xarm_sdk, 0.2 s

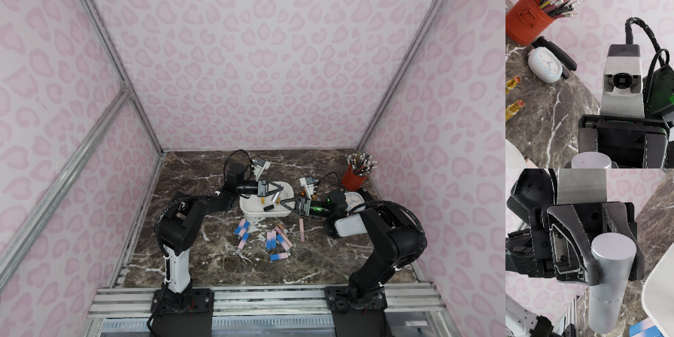R 295 -69 174, 19 98 0, 56 -11 -82, 43. L 351 -53 195, 1 -100 -8, -62 -7 78, 20. Camera -113 63 883, 63 -1 -77, -2 -100 1
right.set_servo_cartesian([294.7, -68.6, 174.4, -89.9, -34.8, -11.0])
right.set_gripper_position(392)
left.set_servo_cartesian([350.9, -52.5, 194.8, 96.1, -38.1, -3.0])
left.set_gripper_position(181)

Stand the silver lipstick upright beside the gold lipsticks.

right.set_servo_cartesian([308.2, -56.4, 171.3, -90.7, -34.0, -12.1])
right.set_gripper_position(391)
left.set_servo_cartesian([350.9, -52.5, 194.8, 96.1, -38.1, -3.1])
left.set_gripper_position(0)
